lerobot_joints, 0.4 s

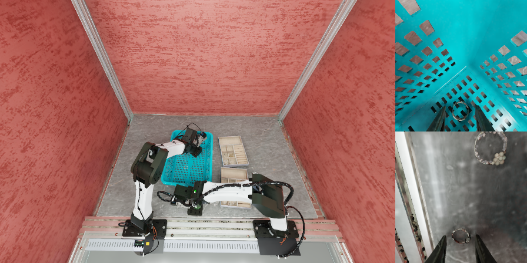R joints 77 115 80 -48 -1 -10, 85 78 21, 1 11 -99, 100 -5 0, 36. L joints -28 117 74 -12 11 16, 429 56 26, 41 -41 -81, -71 -70 0, 37. Camera -122 62 880, 63 0 -77, 1 -100 0
{"right_j1.pos": 77.4, "right_j2.pos": 114.8, "right_j3.pos": 79.7, "right_j4.pos": -48.3, "right_j5.pos": -1.1, "right_j6.pos": -10.4, "right_grip.pos": 38, "left_j1.pos": -27.6, "left_j2.pos": 117.3, "left_j3.pos": 73.9, "left_j4.pos": -12.2, "left_j5.pos": 10.6, "left_j6.pos": 15.9, "left_grip.pos": 38}

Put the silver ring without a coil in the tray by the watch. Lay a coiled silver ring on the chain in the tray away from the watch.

{"right_j1.pos": 77.4, "right_j2.pos": 116.9, "right_j3.pos": 79.7, "right_j4.pos": -48.2, "right_j5.pos": -1.1, "right_j6.pos": -10.9, "right_grip.pos": 38, "left_j1.pos": -27.6, "left_j2.pos": 119.5, "left_j3.pos": 74.1, "left_j4.pos": -12.5, "left_j5.pos": 10.6, "left_j6.pos": 15.9, "left_grip.pos": 38}
